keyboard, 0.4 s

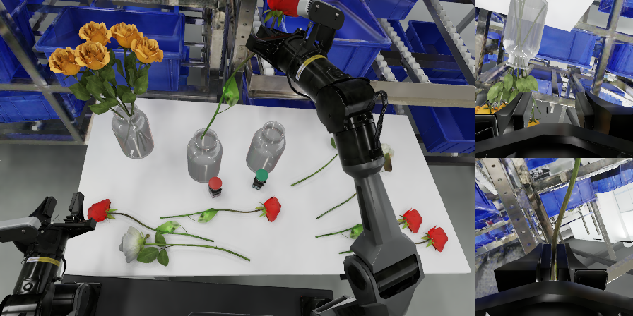R 102 346 449, -41 24 88, -87 -39 -30, 5. L -299 635 208, -8 24 97, -97 22 -13, 48. Camera 845, 11 88 47, 99 -13 0

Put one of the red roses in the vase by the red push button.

R> a57 f7 s18 i8 q7 l13 x5
